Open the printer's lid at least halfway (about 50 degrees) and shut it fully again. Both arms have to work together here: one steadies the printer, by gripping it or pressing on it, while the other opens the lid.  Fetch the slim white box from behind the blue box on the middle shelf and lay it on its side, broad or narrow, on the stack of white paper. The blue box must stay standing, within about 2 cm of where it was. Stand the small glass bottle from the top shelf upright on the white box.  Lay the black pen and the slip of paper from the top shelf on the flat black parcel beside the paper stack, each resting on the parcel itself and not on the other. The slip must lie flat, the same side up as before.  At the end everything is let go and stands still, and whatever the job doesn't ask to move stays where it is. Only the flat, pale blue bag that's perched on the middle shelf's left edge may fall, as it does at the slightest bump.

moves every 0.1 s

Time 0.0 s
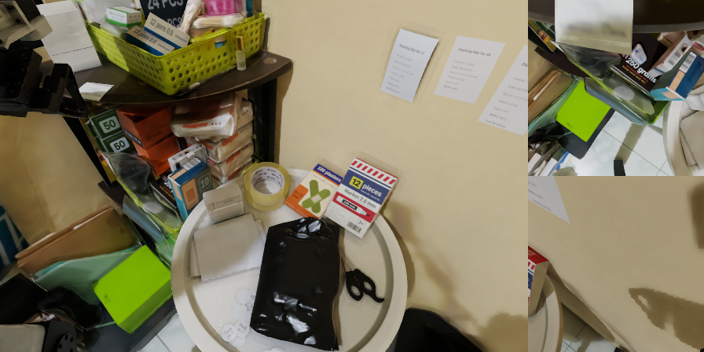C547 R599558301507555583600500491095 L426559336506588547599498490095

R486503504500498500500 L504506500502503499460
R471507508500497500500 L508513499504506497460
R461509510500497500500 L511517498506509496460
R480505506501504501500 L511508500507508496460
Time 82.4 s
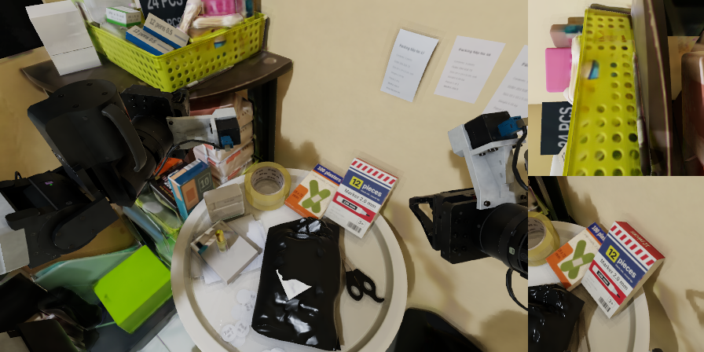C547 R557575312485557580598500519044 L469558351519501598498600499000

L502502500
L501502500
L500502500
L500502501
L500502501
L500502501
L500502501
L500502500
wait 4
L492506505500503500528
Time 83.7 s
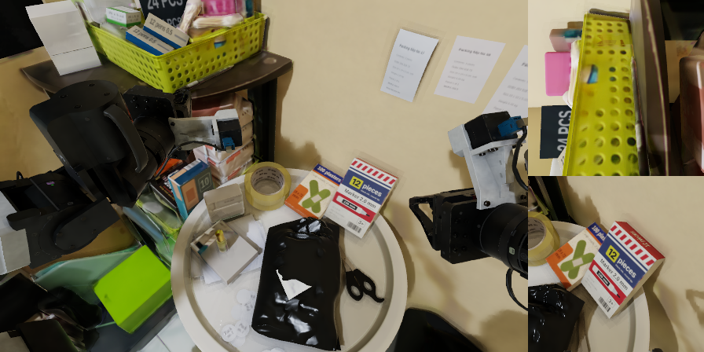C547 R557575312485557580598500519044 L470558351521501598498600499005

L485512510500507500528
L480516514500510500518
L483513513500512500500
L495505506502513499500
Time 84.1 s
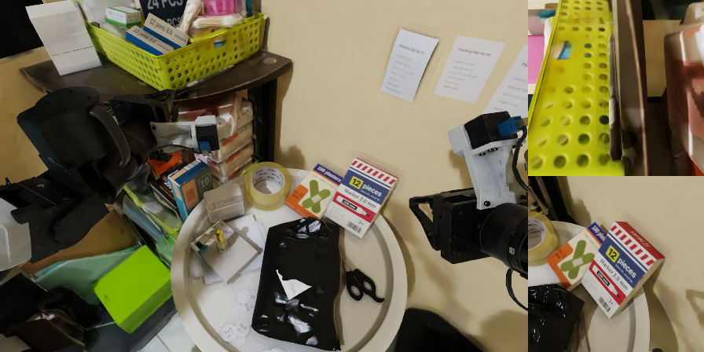C547 R557575312485557580598500519044 L462564356524504597497600497028

L503501505502512499500
L506502507502511499500
L506501509501507500500
L505499509502505500500
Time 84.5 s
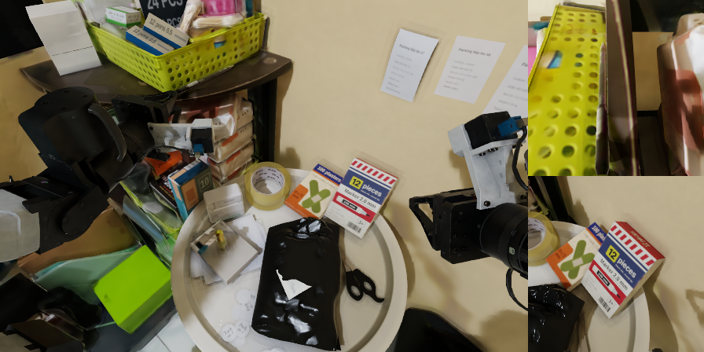C547 R557575312485557580598500519044 L463567359532505595497600496028

L505494507502503499500
L503489508504502499500
L502486509504501499500
L502485509504500499500
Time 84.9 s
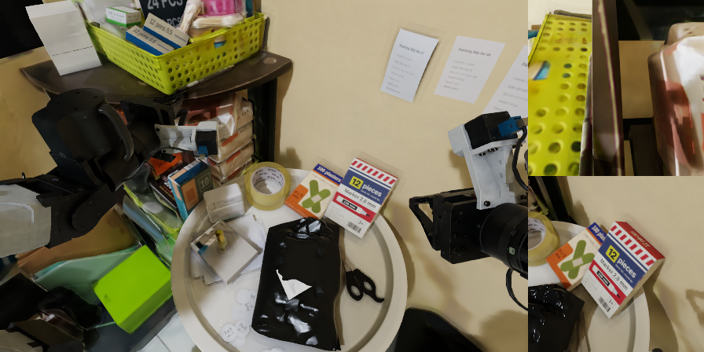C547 R557575312485557580598500519044 L465568361534506594497600495028

L501484510504500499500
L500485510504500499500
L499486508504499499500
L498487506504499499500
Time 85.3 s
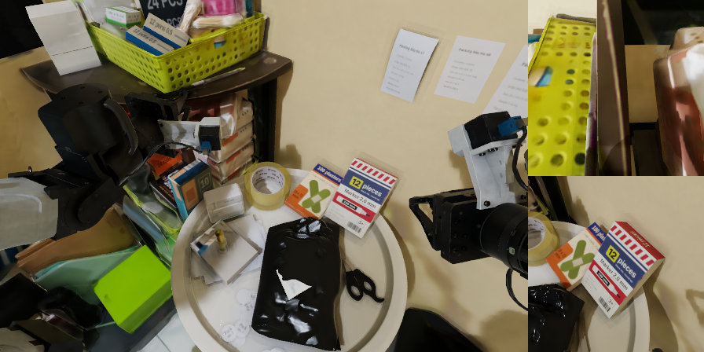C547 R557575312485557580598500519044 L466568362535505594497600496028

L497487505503499499500
L496487504503499499500
L496488504503499499500
L496489504503499499500
